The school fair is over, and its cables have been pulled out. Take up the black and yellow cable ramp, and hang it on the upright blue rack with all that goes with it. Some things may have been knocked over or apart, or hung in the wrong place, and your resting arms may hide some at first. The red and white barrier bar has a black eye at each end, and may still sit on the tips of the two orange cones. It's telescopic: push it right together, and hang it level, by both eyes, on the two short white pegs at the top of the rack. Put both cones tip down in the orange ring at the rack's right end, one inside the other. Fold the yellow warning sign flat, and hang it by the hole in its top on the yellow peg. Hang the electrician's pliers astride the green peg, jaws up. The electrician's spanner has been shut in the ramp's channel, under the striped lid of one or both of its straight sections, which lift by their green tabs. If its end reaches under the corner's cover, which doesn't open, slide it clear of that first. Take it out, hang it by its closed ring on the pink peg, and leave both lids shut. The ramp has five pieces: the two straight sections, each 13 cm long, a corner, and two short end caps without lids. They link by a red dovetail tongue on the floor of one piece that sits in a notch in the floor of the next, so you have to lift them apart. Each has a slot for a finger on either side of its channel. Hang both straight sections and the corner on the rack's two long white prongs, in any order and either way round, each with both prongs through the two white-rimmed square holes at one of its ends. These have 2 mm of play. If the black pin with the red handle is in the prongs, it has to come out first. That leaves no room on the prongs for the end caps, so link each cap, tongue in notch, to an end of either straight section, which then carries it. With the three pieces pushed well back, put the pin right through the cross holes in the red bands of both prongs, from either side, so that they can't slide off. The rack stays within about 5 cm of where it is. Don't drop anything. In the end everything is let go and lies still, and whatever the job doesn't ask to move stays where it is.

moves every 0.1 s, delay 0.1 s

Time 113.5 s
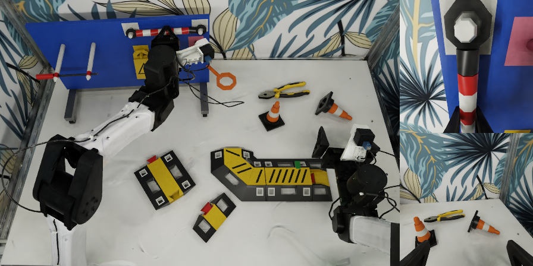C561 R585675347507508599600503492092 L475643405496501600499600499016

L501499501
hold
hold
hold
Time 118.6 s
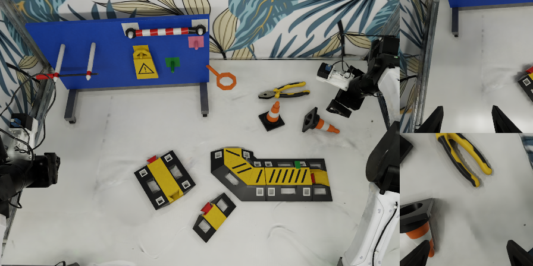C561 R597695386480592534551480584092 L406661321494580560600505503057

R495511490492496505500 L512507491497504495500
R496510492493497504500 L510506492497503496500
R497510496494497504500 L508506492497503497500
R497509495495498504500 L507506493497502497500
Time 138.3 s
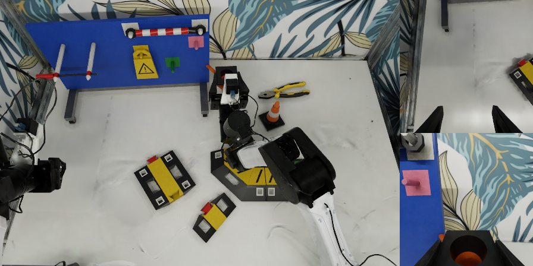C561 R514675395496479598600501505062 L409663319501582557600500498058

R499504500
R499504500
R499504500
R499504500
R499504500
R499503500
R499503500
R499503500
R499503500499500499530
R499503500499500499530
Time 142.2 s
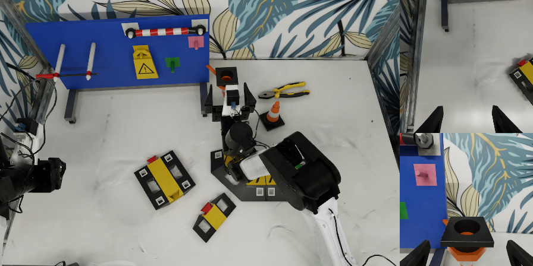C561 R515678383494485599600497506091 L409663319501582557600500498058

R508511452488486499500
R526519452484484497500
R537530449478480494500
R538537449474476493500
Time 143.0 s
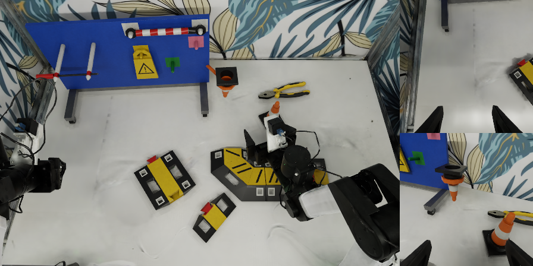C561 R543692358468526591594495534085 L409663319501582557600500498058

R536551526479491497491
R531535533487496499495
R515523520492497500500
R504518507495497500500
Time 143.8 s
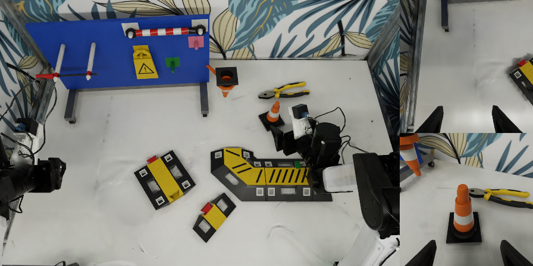C561 R557702368467540585593499537076 L409663319501582557600500498058

R498512500497499500500
R499505502
R499499502
R499498502
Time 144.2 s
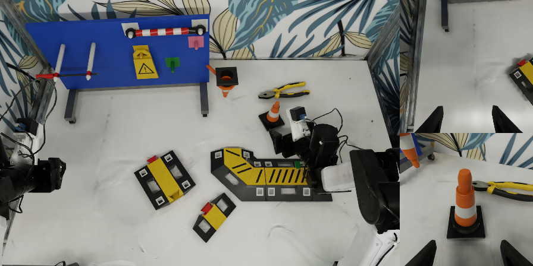C561 R556705368466543584593500538076 L409663319501582557600500498058

hold
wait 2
R495503508501500501500
R491506515
R489508520
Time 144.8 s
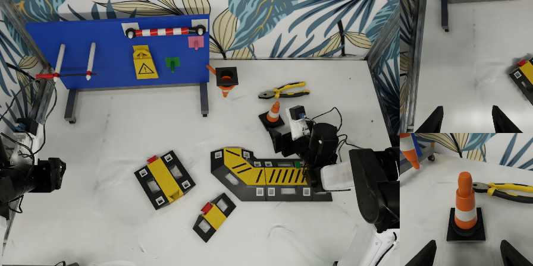C561 R555707370465543583592500539076 L409663319501582557600500498058

R491505519
R496501515
R499500513502502501500
R500499512502502501500
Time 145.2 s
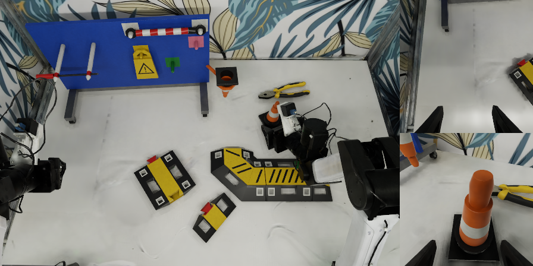C561 R551710374463543582591501541076 L409663319501582557600500498058

R500500512502502501500
R500500509501503501500
R500500508
R499499508501502501500
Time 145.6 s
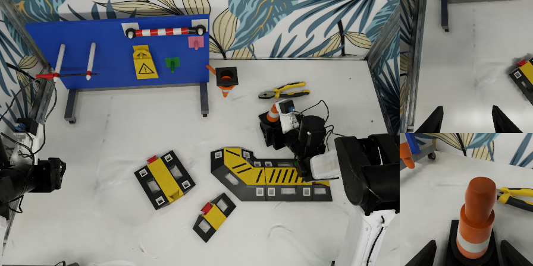C561 R550710376462543582591501542076 L409663319501582557600500498058

R499500510
R500501509
R501502506
R502501503
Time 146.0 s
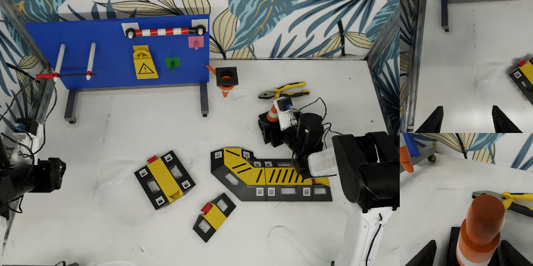C561 R549710379462541582591500542076 L409663319501582557600500498058

R502501502500503500492
R503501501500503500492
R503501501500503500484
R503501501500503500484
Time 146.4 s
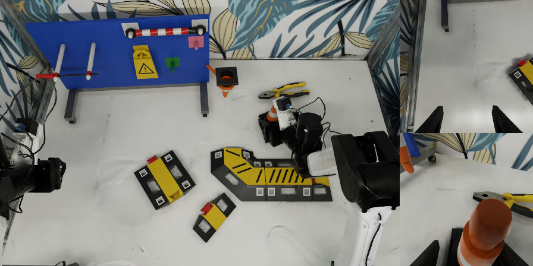C561 R549710379462542583591500542064 L409663319501582557600500498058

R503501501500502500484
R502501501500501501484
R501500500501500501485
R500500500501500501486
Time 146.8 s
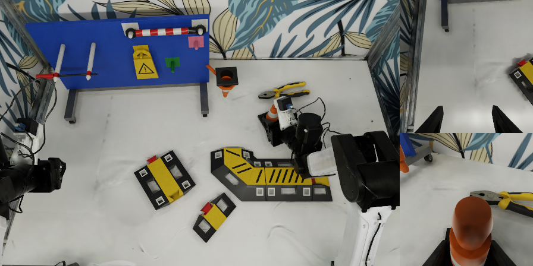C561 R550710379464542583592500540050 L409663319501582557600500498058

R500500500500500500492
R500500500500500500492
R500500499500500500492
hold
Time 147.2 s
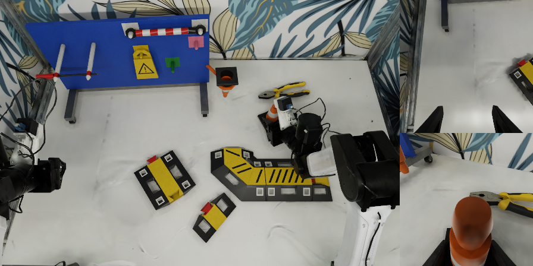C561 R550710380464541584592500540050 L409663319501582557600500498058

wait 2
R501499498498500500490
R501498496496500500490
R503498492492500497490
R504498488488500495490
R508493486488499485490
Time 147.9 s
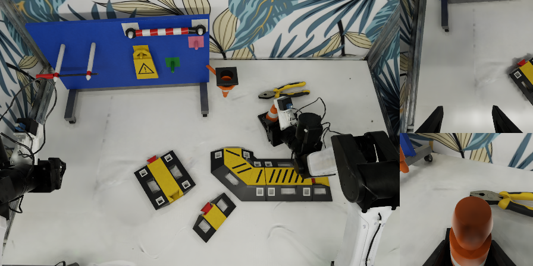C561 R550710378464545582592501540050 L409663319501582557600500498058

R511488486489497477490
R511488487490493470490
R510488489490491466490
R509490489490488465490
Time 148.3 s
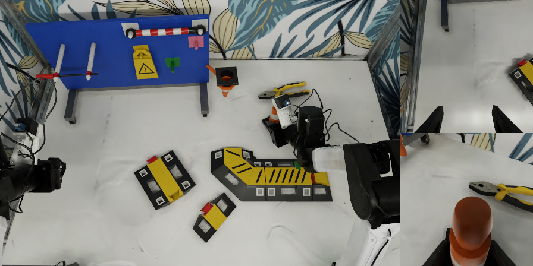C561 R553708375473560575589486543050 L409663319501582557600500498058

R508492487489486464490
R509491487488485465490
R510492486487484465490
R511492484486483466490
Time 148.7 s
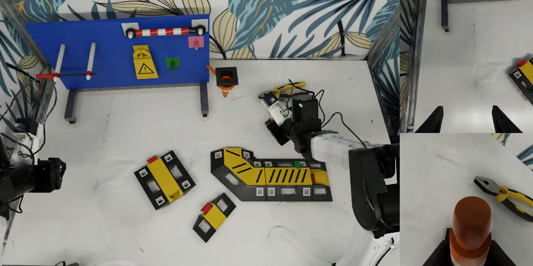C561 R553706374484573566574465557050 L409663319501582557600500498058

R513493483485482466490
R513493482484481467490
R512493483484480467490
R510494484483479468490
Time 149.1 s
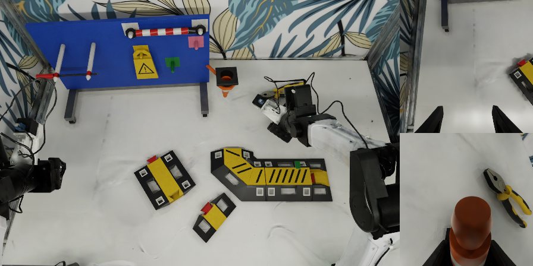C561 R555703373497583555551454572050 L409663319501582557600500498058

R510498483481478469490
R511502482479478469490
R512502481478477470490
R512500481478477471490
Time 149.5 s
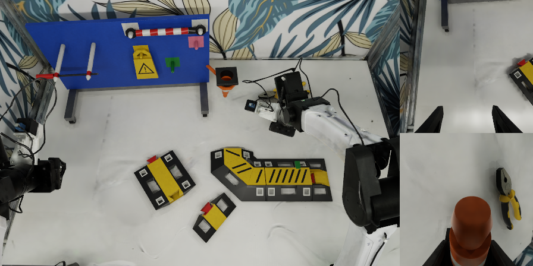C561 R556702372510589544523455586050 L409663319501582557600500498058

R512498481478476472490
R514497478475474471490
R516497475472472469490
R515496477471471469490
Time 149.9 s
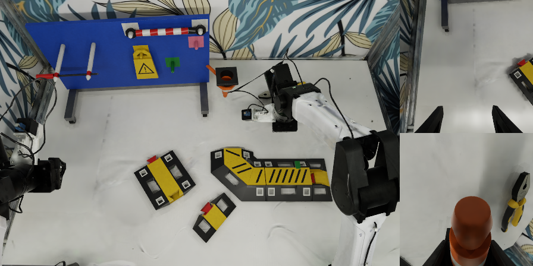C561 R558701371524592532493469595050 L409663319501582557600500498058

R513496480470470470490
R506499494478476477490
R501501506486482483490
R502509503491488489490
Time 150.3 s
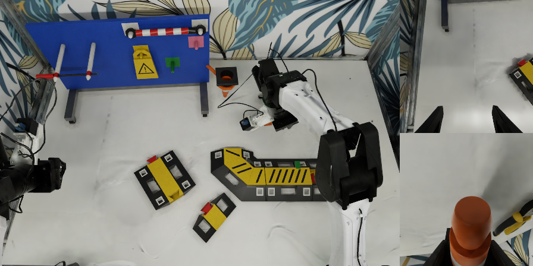C561 R557701374536590524467488594050 L409663319501582557600500498058

R503514498493492492490
R507519488492495493490
R508523483490496493490
R508519483490497494490
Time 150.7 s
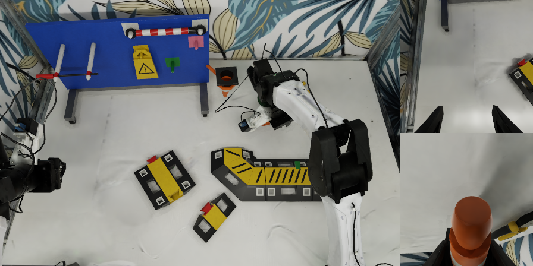C561 R557706374538590523463492593050 L409663319501582557600500498058

R506511487492497495490
R505504490494497495537
R505503489494498496537
R505503489494498496524
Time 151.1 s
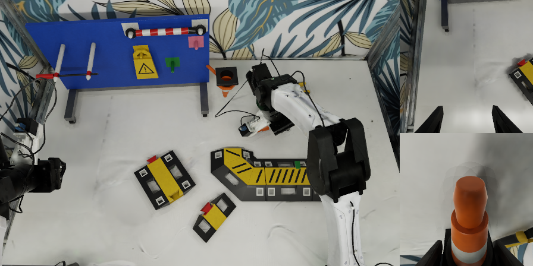C561 R557708374539589522462494592085 L409663319501582557600500498058

R505504488494498496500
R505503489494498496500
R504503491495498497500
R502502493496499498500
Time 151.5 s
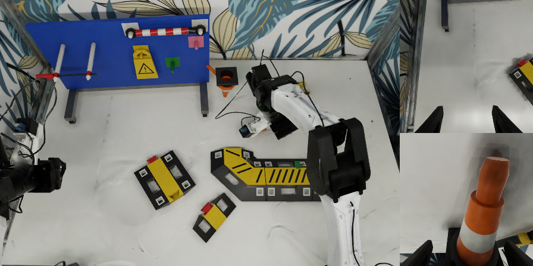C561 R558708373541589520461497592085 L409663319501582557600500498058

R501501495
R501501497
hold
hold
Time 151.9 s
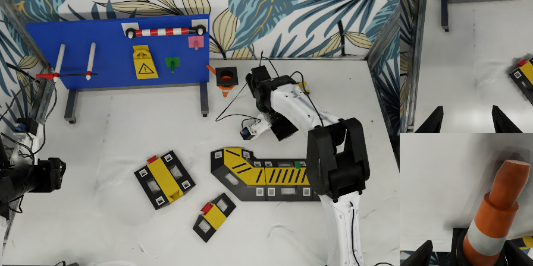C561 R558709371542589519460499592085 L409663319501582557600500498058

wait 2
R501488489495501499500
R502476478490501497500
R494458486498511501500
R485445499510521506500
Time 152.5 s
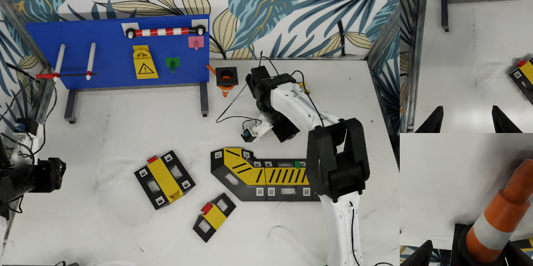C561 R559705368544589512461506592085 L409663319501582557600500498058

R488450504518533510500
R495463500520541513500
R503477491518546514500
R504480488519548514500
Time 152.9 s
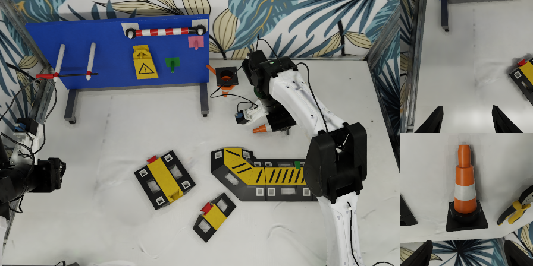C561 R555694369542590514492488599085 L409663319501582557600500498058

R504476490521550515500
R505472490522551515500
R506469491523552515500
R506469491523552515500
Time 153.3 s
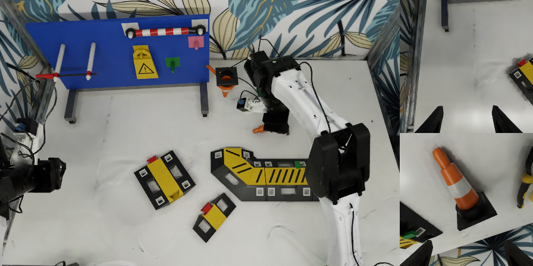C561 R557691366540591511536474589085 L409663319501582557600500498058

R505470490522552515500
R505472489522552514500
R504472489522553514500
R504472490521553514500
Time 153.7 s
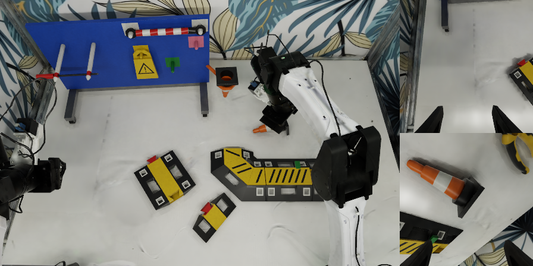C561 R558687362537592508574465558085 L409663319501582557600500498058

R504472492522553514500
R505472493522553513500
R503476498522554513500
R501480501522554512500
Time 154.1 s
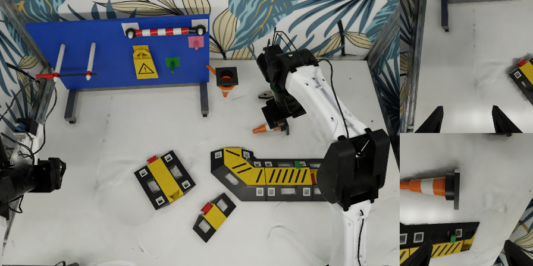C561 R560684359534594506593465511085 L409663319501582557600500498058

R497489508521554512500
R495495515522554512500
R493502521521555511500
R493513522518555511500
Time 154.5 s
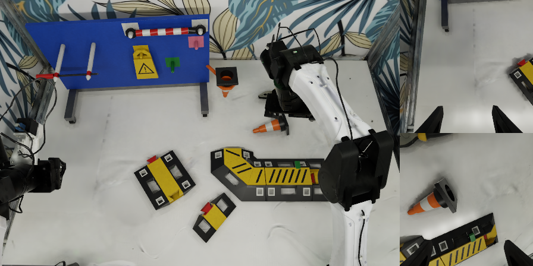C561 R559683361531595507588474461085 L409663319501582557600500498058

R493517524517555511500
R493516522517554511500
R494512523517552511500
R494511523517550510500
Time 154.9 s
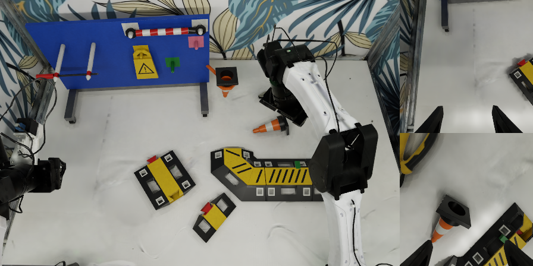C561 R557691367528596505560486421085 L409663319501582557600500498058

R495509522514538508500
R497508520511528506500
R498503515508517505500
R500497512507511504500
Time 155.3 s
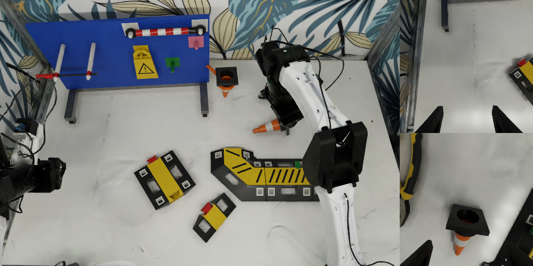C561 R555696371526596505535496407085 L409663319501582557600500498058

R500494508505507503500
R500493509505505503500
R500493508505504503500
R501495506504504503500
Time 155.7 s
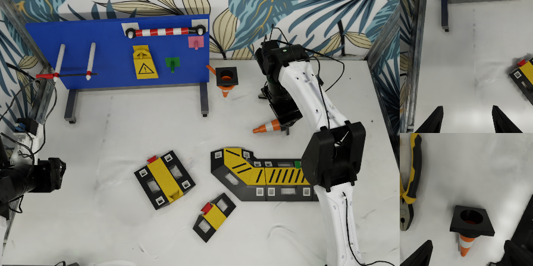C561 R555695372525597506532498405085 L409663319501582557600500498058

R501496505503503502500
R501496505503502502500
R499496505503501501500
R498496504
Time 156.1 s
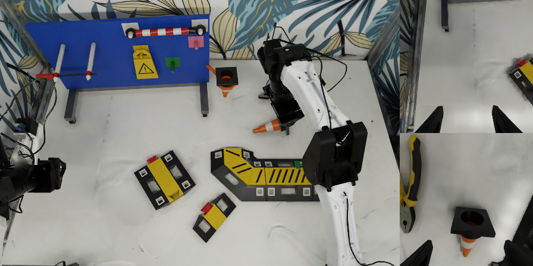C561 R556695373524597506529499404085 L409663319501582557600500498058

R498496503
R499497502
R499497501
R499498500
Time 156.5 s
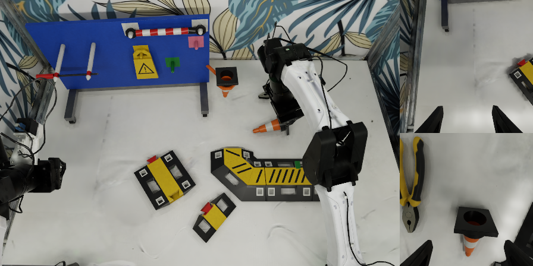C561 R556695373524597508529501404085 L409663319501582557600500498058

R500498500
R500498500
R500498500
R500498500
R501498500
R501498499
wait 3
R501502501502503500500
R500505503504505501500
R501508502503507501500
R502508501503507501500
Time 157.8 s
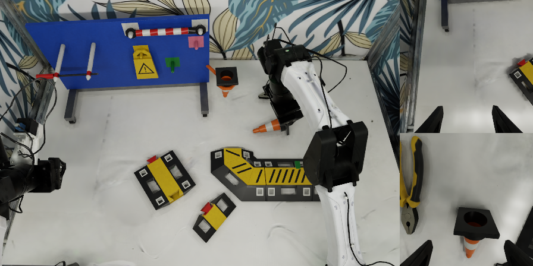C561 R556697373524597508526501404085 L409663319501582557600500498058

R502508500503507501500
R503509498502507500500
R503506499502506500500
R503503499502505500500
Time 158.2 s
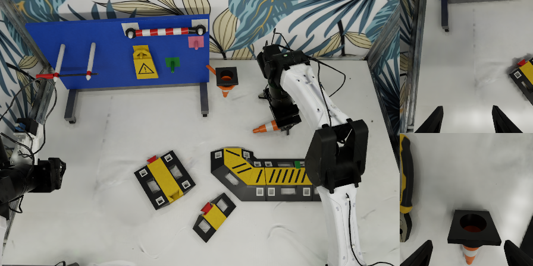C561 R556701372524597507521502402085 L409663319501582557600500498058

R504503497500503499500
R504502495
R505502496499502499500
R504501496
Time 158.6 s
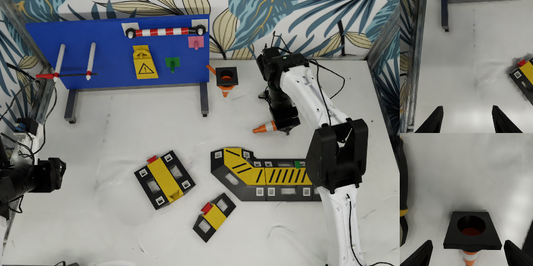C561 R556702371524597506520501402085 L409663319501582557600500498058

R504499499
R504499499
R504499499
R504499499
R504499499
R503499499
R502499499
